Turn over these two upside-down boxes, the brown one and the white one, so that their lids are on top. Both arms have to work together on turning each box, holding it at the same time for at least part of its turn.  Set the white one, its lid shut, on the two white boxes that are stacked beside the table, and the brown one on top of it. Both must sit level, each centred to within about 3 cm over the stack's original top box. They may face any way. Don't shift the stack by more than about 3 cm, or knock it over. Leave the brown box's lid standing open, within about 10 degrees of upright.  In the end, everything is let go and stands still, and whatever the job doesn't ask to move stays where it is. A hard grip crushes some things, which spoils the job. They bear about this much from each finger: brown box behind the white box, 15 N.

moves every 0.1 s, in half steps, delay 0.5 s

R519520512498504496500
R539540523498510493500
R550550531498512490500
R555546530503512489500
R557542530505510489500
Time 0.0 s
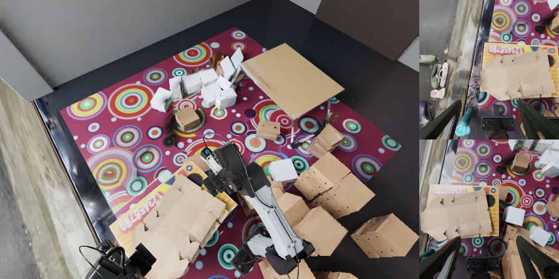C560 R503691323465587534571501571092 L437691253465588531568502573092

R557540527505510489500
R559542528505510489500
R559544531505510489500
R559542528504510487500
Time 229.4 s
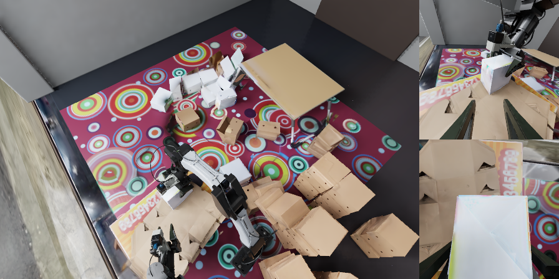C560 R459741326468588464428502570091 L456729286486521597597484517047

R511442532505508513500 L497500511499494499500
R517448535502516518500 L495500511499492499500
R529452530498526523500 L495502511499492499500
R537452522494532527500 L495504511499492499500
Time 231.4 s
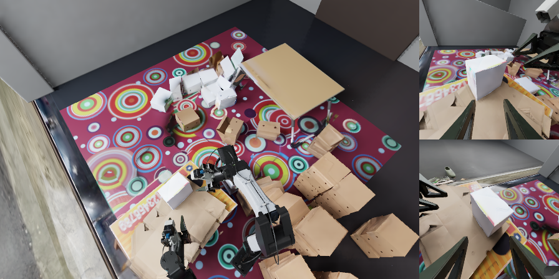C560 R485723328415553495487490599068 L466731295491519598598485512047

R504536482461532518500 L493514504497492497500
R501530490466522509500 L490514502496492499500
R501526499472522506500 L489510500496492499500
R502524504480520506500 L490510499496492499500
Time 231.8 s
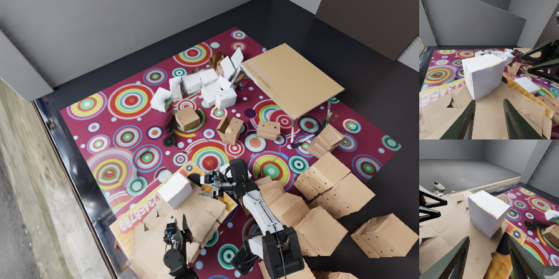C560 R488726325407536511507489599065 L467732296491520598598485512047

R501526501483520506500 L490508499497494497500
R501528501483522506500 L490508499497494497500
R503526503485522505500 L492508500497494497500
R503524506485522505500 L493506499
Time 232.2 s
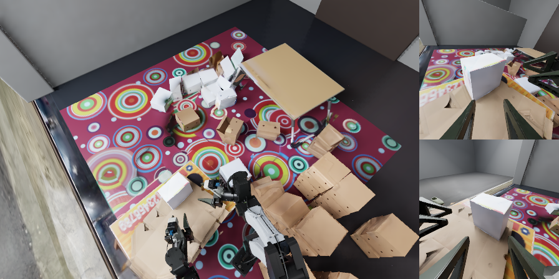C560 R488729320405527518519501598065 L468733297490520598598485513047

R506518511487518502500 L496504499
R506516514490514499500
R505510515494512497500
R505508515497510497500
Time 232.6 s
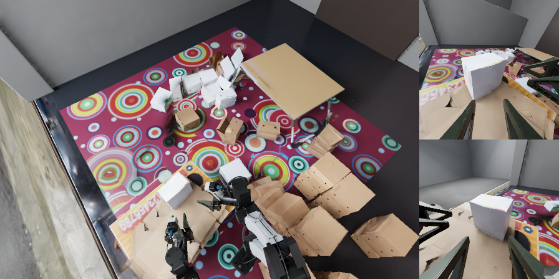C560 R488731318405522522524506597065 L467733297489520597598485514047

R505508513498508496500
R505510513498508496500
R503508511500506497500
R503506508
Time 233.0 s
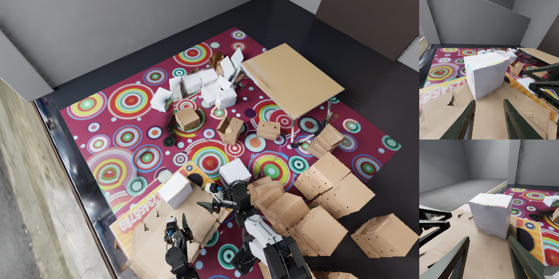C560 R488732317406521526529512595065 L466734297487521597597485517047

R502506504
R500504503
hold
hold
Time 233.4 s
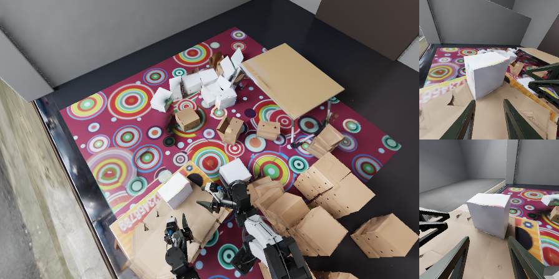C560 R488733318407522528531512594065 L466734297487521597597485517047

hold
hold
hold
R479514513 L488512516
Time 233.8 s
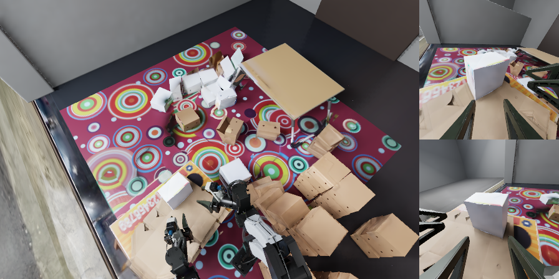C560 R488733319407523529533512594065 L466734297487521597597485517047

R457530528 L475526532
R457540525494500497500 L474524533
R457540534491502497500 L464516543
R456524546 L456504552510500507500
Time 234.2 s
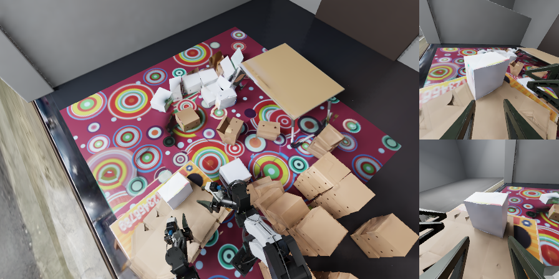C560 R488734319407523529533512594065 L466734297487521597597485517047

R459520544 L459506546509500505500
R464516538 L464506541506502505500
R466510533 L467498538507502504500
R470504529 L471492533509502505500
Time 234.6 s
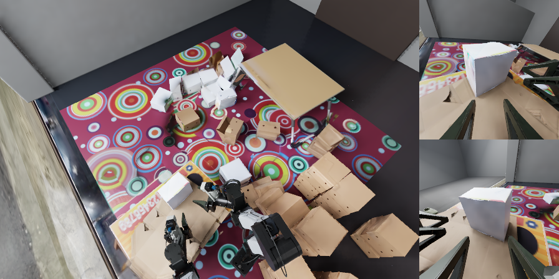C560 R483740321407524527531511595065 L465741300487525596597483517047

R474500519 L481486529509502505500
R476496511 L488484527509504505500
R478492506 L494480527509504505500
R479490505 L499478527509502505500
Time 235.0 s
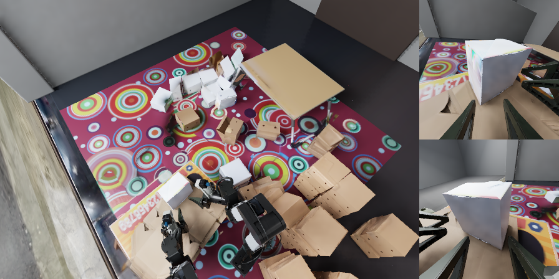C560 R477745326407524527531512594065 L460746306486525596597483518047

R480488503 L501478525507502504500
R480488503 L501478525506500505500
R482488502 L496478524506500505500
R484490502 L498482523507498504500
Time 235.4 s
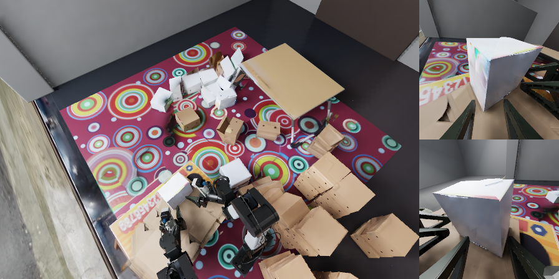C560 R474747327407524527531512594065 L458748309486525596597483518047

R486492500 L496480521507498504500
R484492499 L498482523507500504500
R486492498 L498480520507500504500
R487494496 L498480520507502504500
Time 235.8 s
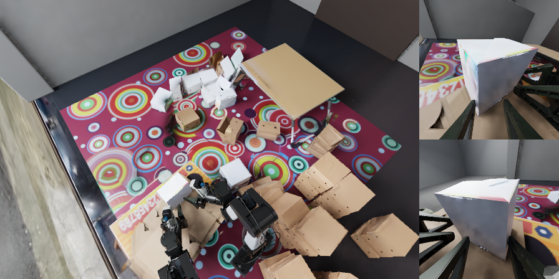C560 R472747326407524527531512594065 L460748311488524596597483516047

R489494495 L499480518507504504500
R489494495 L499480518506504503500
R489494495 L499480518506504503500
R489494495 L499478518507504504500
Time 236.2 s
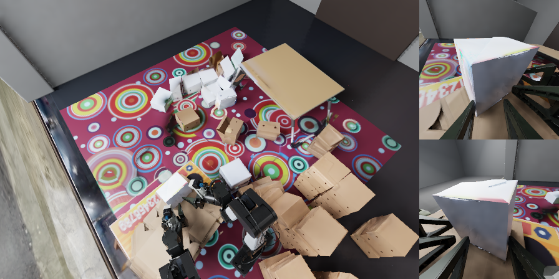C560 R471746326408524530533511594065 L460748311486524596597484518047

R489494495 L502482516506504503500
R490494493500494503500 L505488510504504501500
R491494492500494503500 L507492507
R493496490 L509496505
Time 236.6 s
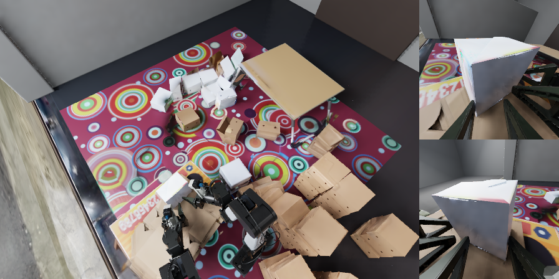C560 R471747326408524531534511593065 L459748312485524596597484519047

R493498490 L509496505
R493498490 L510496504
R495498490 L510496504
R495498490 L510498504
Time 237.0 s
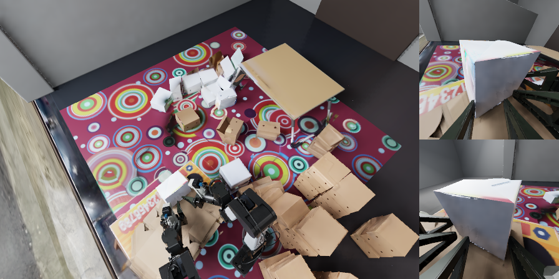C560 R471746327408524531535511593065 L458746313484523596597485519047

R495498490 L510498504
R495498490 L509498503
R495498490 L509498503
R497498492 L509498503
R497500492 L509498503
R497498492 L509498503
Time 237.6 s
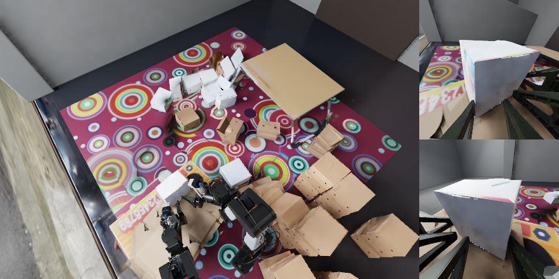C560 R470746327408523531535511593065 L458746313484522596597485520047

R497498492 L509498503
R497498492 L509498503
R497498492 L509498503
R497500492 L509498503
R497500492 L509498503
R503500497 L501498499
R509500503 L496500496
R510498507500500500500 L487500493501510499500
R510500512500506500500 L480500492500514500500
R506500514500512500500 L477500498500514500500
R505502518500518500500 L479502502499514501500
R503504517501518499500 L487508502499508501500
R505508513500516497500 L497510500
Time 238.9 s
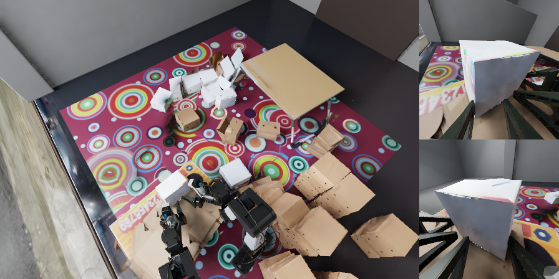C560 R470746327408523530534512593065 L458746313485522596597485519048

R503512508498514496500 L504514498
R503512506498512496500 L507510501
R501510501497510497500 L509508503
R501510499497508497500 L510508504
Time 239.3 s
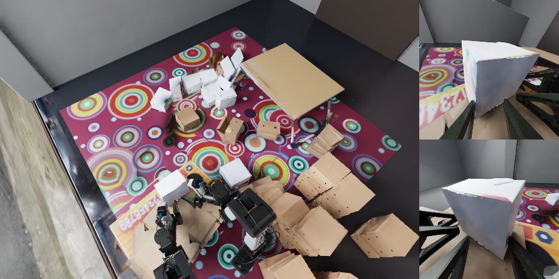C560 R469744327407521531534512593065 L455744314492520598598484511048

R501510496497506497500 L513508504
R500508492 L516508504
R501508490 L516508504
R503508489 L514506502
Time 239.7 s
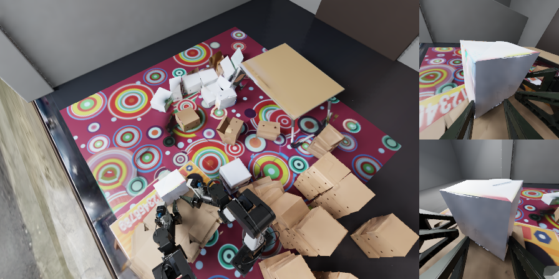C560 R468745327409522534537511592065 L455745315493520598598484511048

R503506489 L514506502
R503508489 L514506502
R501506487 L514506502
R501506487 L513506501
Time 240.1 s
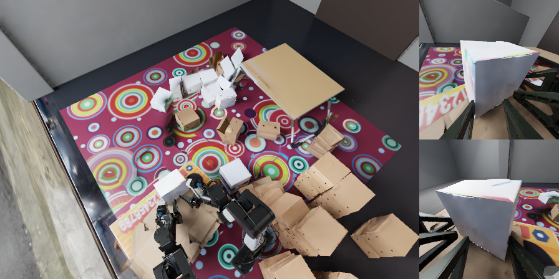C560 R468745328410523538541511591065 L455745315491520598598484512048

R501506487 L513506501
R504506487 L516506501497506500500
R504506487 L514506500497506500500
R504506487 L514506502497506500500
R502506486 L516506501497506500500
R504506487 L516506501497506500500
R504506487 L516506501497506500500
R504506487 L516506501497506500500
R502506486 L513506501
R511508480499492499500 L524506492497500500500
R519508474499488499500 L534508485497496500500
R525514468499484499500 L542512476497494500500
R526514461500480500500 L544514468497492497500
R517508464500482500500 L533510474497494497500
R512508473500484500500 L522508477
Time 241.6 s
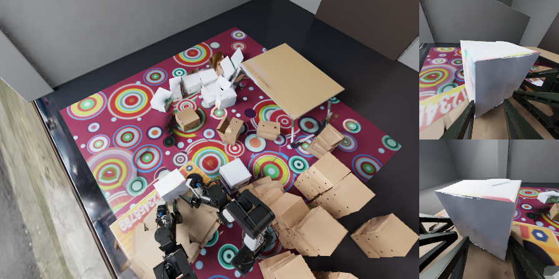C560 R468745328410523538541511590065 L455745315491520597598485513048

R511506480500488500500 L514506480
R515506487500490500500 L509504479
R520508494500492497500 L505504474
R523508499500494497500 L499502472
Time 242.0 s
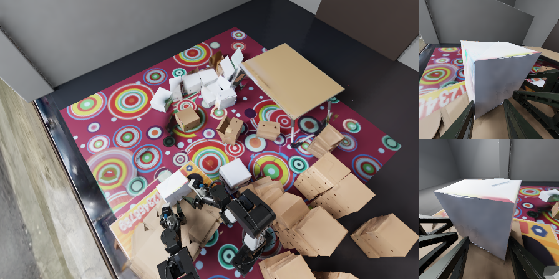C560 R471746327409523536539512591065 L458746313486520597597486517048

R523508505 L495502470
R523506511 L492498471
R525506518 L488502469
R528506523503506497500 L484502468
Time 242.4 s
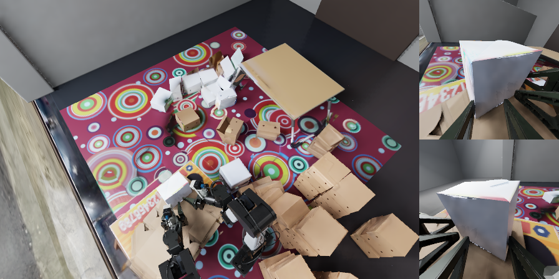C560 R472746326408522532535513593065 L459747312484521597597485519048

R526506528504508496500 L482504469497494503500
R523506528504512496500 L482504472497492503500
R521504531504514496500 L481504474497490503500
R521504531504516496500 L481506474497488503500
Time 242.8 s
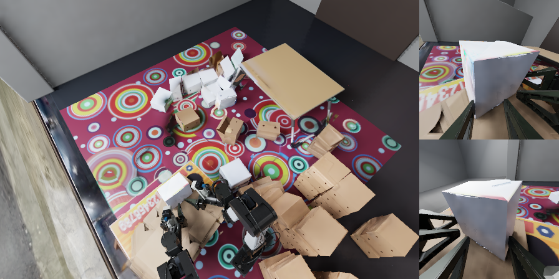C560 R473746324406522526530514594065 L459746311488521597598484515048

R521504531504516496500 L481506474496488502500
R521504531504516496500 L480508475496488502500
R519504532504516496500 L478506479496488502500
R518502531506516497500 L477508484496488502500
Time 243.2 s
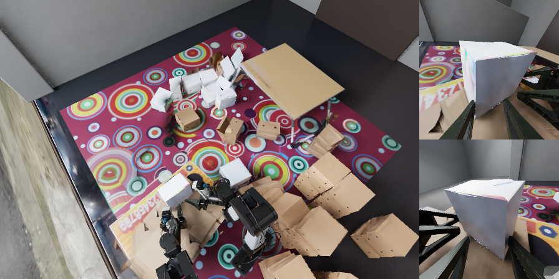C560 R474746323405522523526515595065 L460746310491520598598483512048

R513500527506514497500 L476506488496486502500
R511500524504514498500 L477508492496488502500
R508500518504512498500 L483506495497490500500
R506500514501508499500 L486504498499492501500
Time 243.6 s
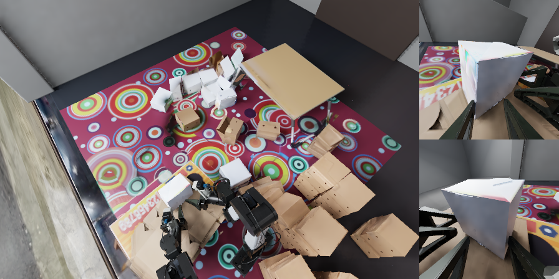C560 R474747323405522522526515596065 L461746309493520598598483511048

R504500507 L491504497
L496504499
hold
hold
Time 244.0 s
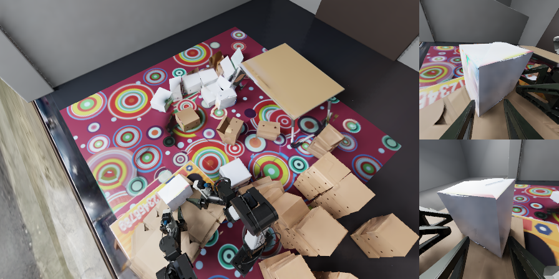C560 R475747325406523525529513595065 L460746308491520597598484513048

hold
hold
hold
R497498500500502500500 L494500500499504499500
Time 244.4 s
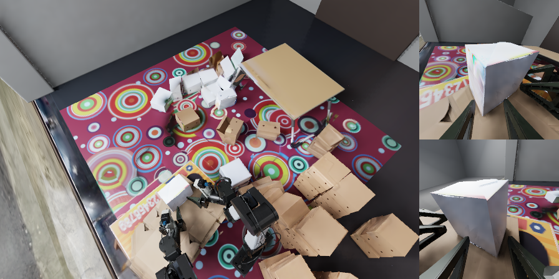C560 R476747327407523528532512594065 L458746307488521597598485516048

R494494500500506500500 L489500500499506499500
R494492500500508500500 L486496503500510500500
R493492499500510500500 L489484512504514501500
R491496495496508499500 L491480516506516503500
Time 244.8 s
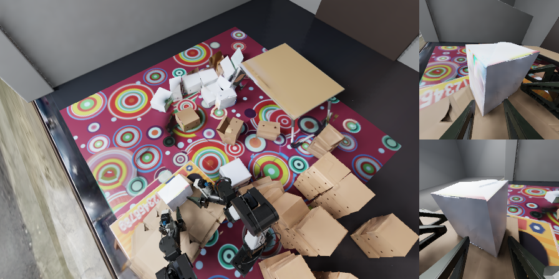C560 R476747327407523529532512594065 L458746307487521597598485516048

R494502495494506500500 L495482517506514503500
R494504495494504500500 L502486516504512501500
R494506492494502500500 L506490517503510500500
R493506487 L506490517503508500500
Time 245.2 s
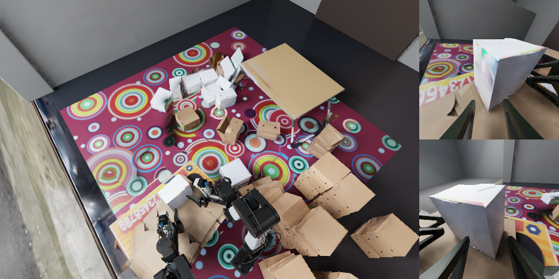C560 R476745328408522532535510593065 L455748306487523596597484517048

R493506487 L503488517504506501500
R494506489 L505490515503506503500
R497506489 L505490515501506501500
R497506489 L505490515504506501500
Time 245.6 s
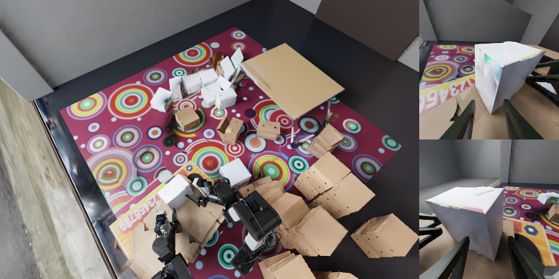C560 R475744328409522535538510592065 L454747306490522597598484513048

R497506489 L502488516504506501500
R498506490 L502488513504506501500
R498506493 L504494507
R498504496 L506498503
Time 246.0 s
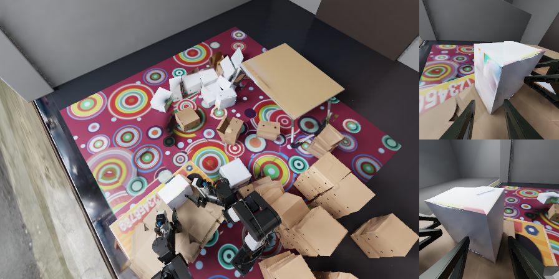C560 R475744328409523535538510592065 L454747306491523597598484513048

R500504497 L504502501
hold
hold
hold
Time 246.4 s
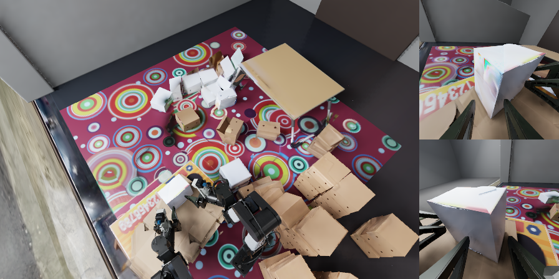C560 R474744327409523535538511592065 L454746308492521597598485512048

hold
R497502497 L504498507
R491502495 L509498511
R490502490 L510500512
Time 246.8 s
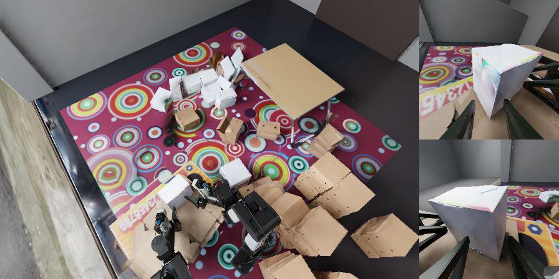C560 R474745327409523534538512592065 L454746308493521597598484510048

R491502492 L505502510
R493504493 L502502507499492499500
R491502495 L497498506500492500500
R494502495 L496498504500492500500
R494504495 L496498504500492500500
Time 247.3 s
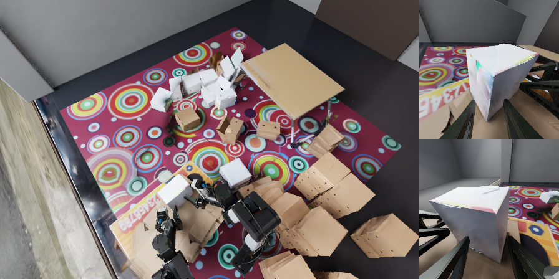C560 R473745326409523534537511592065 L456745309496521598598485508048

R496504493 L499496507500494500500
R493504490 L502496507
R493504490 L500496506
R493502490 L502496504
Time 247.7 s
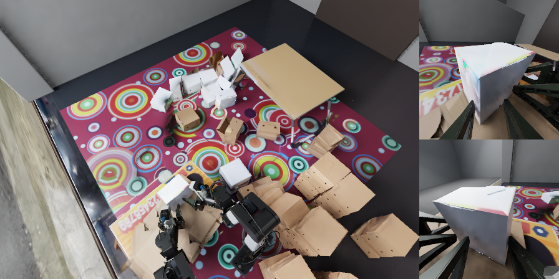C560 R472744324409523534537511592065 L459746311496521598599485507048

R494504489 L503496503
R494502489497494500500 L503496503
R494502489497494500500 L503496503
R494502489497494500500 L503496503
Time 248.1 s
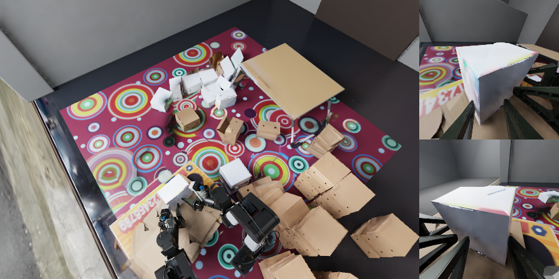C560 R471745325410523537540510591065 L458746311493522597598485510048

R495502490497494500500 L503496503
R495502490497494500500 L504498501
R495502490497494500500 L503498500
R495502490 L503498500
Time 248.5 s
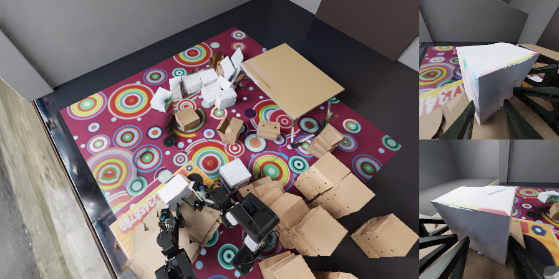C560 R471745325410523537541510591065 L458746311493522597598485511048

R495502490 L503498500
R495502490 L503498500
R497500492 L503498500
R496500493 L504498501
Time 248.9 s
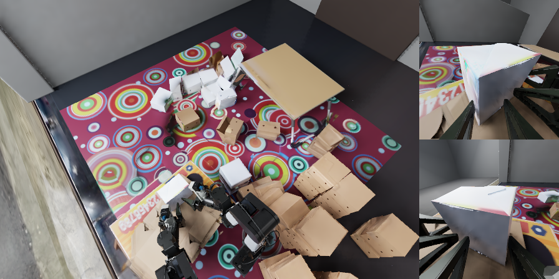C560 R471745325410523537540511591065 L458746312492522597598485512048

R496500493 L504498501
R496500493 L504498501
R496500493 L506498500
R497500494 L506498500
R497500494 L506498500
R497498494 L506498500
R497500494 L504498501
R497498494 L504498501
R497500494 L504498501
R497500494 L504498501
R497500494 L504498501
R496500493 L506498503
R494500492 L507498504
R494500492 L507498504
R494500492 L507498504
R494480492 L507478504
R494460492 L507458504
R498440496 L510440507
R499424501507498507500 L513430512507502504500
R509420517509496505500 L528436523503502500500
R521424528506496503500 L543448530497502494500
